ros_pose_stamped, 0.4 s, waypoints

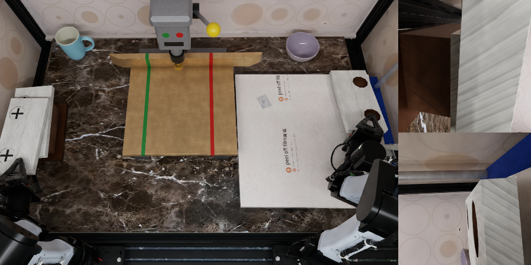R 367 -491 113, 86 -47 -19, -19 5 -98, 56. L 241 490 101, 96 18 -23, 22 7 97, 61. Camera -6 -15 942, 39 1 -92, 0 -100 -1
right_pose: {position: {x: 0.3671, y: -0.4908, z: 0.1126}, orientation: {x: -0.408, y: 0.656, z: -0.553, w: 0.311}}
right_gripper: {position: 0.0557}
left_pose: {position: {x: 0.2410, y: 0.4896, z: 0.1006}, orientation: {x: 0.492, y: 0.609, z: 0.472, w: 0.405}}
left_gripper: {position: 0.0607}

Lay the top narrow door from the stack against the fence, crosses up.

right_pose: {position: {x: 0.3621, y: -0.4887, z: 0.0771}, orientation: {x: -0.428, y: 0.689, z: -0.501, w: 0.302}}
right_gripper: {position: 0.0726}
left_pose: {position: {x: 0.2420, y: 0.4939, z: 0.1049}, orientation: {x: 0.487, y: 0.608, z: 0.485, w: 0.398}}
left_gripper: {position: 0.0000}
